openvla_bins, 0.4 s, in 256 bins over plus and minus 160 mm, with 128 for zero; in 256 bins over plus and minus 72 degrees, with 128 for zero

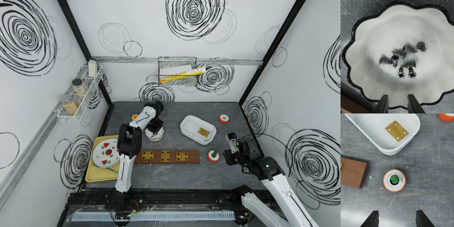R 308 209 752, -15 6 99, 97 -16 16, 45. L -100 126 974, -1 65 76, 63 -58 51, 24. Camera 900, 2 -64 -77

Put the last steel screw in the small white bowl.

128 128 128 128 128 128 128 162 149 108 128 140 142 69
